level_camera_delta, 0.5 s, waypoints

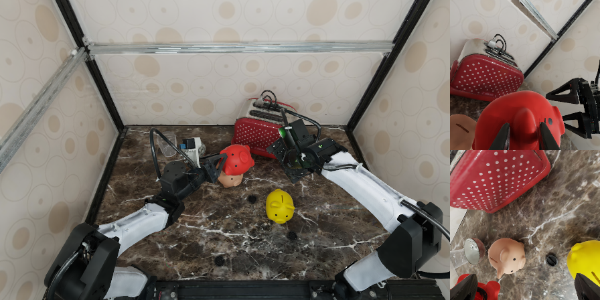R 189 655 503, -13 82 56, 61 51 -60, 92. L -13 613 487, 69 1 72, 59 -59 -56, 26. Camera 879, 0 77 64, 100 0 0

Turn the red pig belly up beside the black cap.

R443462479478515534500 L506512497501504499474
